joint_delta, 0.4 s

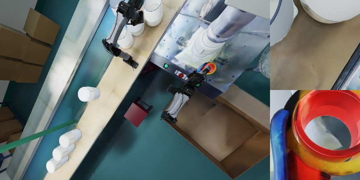R joints 3 28 22 -33 11 8, 225 -325 105, 77 -14 -62, -17 -98 0, 54. L joints -4 83 95 -80 -5 -39, 307 310 243, 37 9 -93, 56 -81 15, 47. Camera -49 -142 968, -18 22 -96, 55 -79 -28

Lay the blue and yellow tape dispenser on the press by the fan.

R291608485606378407459 L617400430530504597499
